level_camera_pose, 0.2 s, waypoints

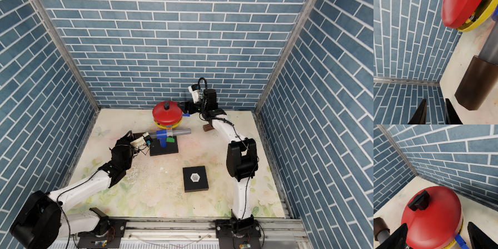R -3 650 669, -74 32 58, 67 36 65, 77. L -265 689 483, -10 21 97, 32 93 -17, 22. Camera 899, 1 78 63, 100 -2 0
R499663417426532558567536565077 L434672371490521597532593483022

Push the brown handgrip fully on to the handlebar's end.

R503666418434541563575543550077 L427668371500527596546586476023
